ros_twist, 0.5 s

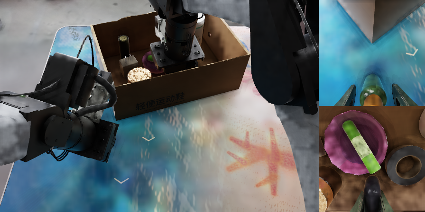R 435 -9 33, 15 5 -99, 32 -95 0, 22. L 250 139 45, 47 -16 -87, -32 -95 0, 55. Camera -81 21 554, 63 0 -78, 1 -100 0

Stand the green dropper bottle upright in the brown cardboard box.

right_twist: {linear: {x: 0.011, y: 0.006, z: 0.033}, angular: {x: 0.04, y: -0.06, z: 0.00}}
right_gripper: {position: 0.036}
left_twist: {linear: {x: 0.012, y: -0.003, z: 0.023}, angular: {x: -0.02, y: -0.05, z: 0.00}}
left_gripper: {position: 0.016}
